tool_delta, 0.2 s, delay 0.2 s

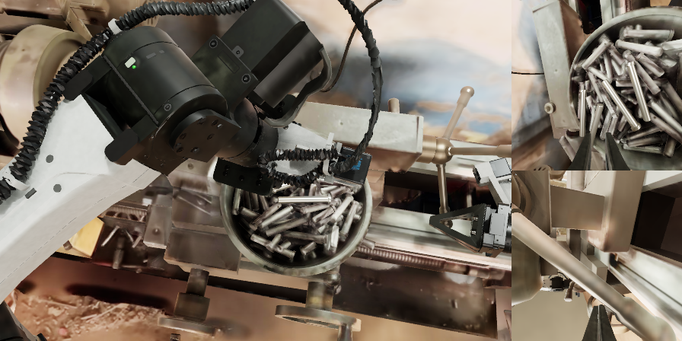R 283 630 179, -89 34 30, 37 93 5, 0. L 28 442 208, 38 90 23, -28 35 -89, 13. Camera 713, -1 92 39, 100 1 0

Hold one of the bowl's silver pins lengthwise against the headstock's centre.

R500500500500500500500 L516502500506499454508
